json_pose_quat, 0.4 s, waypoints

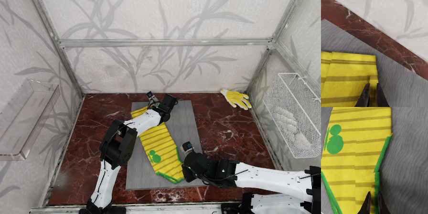R 172 -53 123, 50 38 -78, 45 -88 -14, 11. L 510 63 129, 78 16 -61, 43 -84 32, 11. Camera -145 65 897, 65 -2 -76, -2 -100 0
{"right": {"position": [0.172, -0.053, 0.123], "rotation": [0.142, -0.922, -0.198, -0.301], "gripper": 0.011}, "left": {"position": [0.510, 0.063, 0.129], "rotation": [0.048, 0.853, 0.275, 0.440], "gripper": 0.011}}

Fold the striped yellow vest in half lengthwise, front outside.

{"right": {"position": [0.176, -0.061, 0.115], "rotation": [0.110, -0.922, -0.197, -0.315], "gripper": 0.000}, "left": {"position": [0.506, 0.062, 0.124], "rotation": [0.032, 0.851, 0.269, 0.449], "gripper": 0.000}}
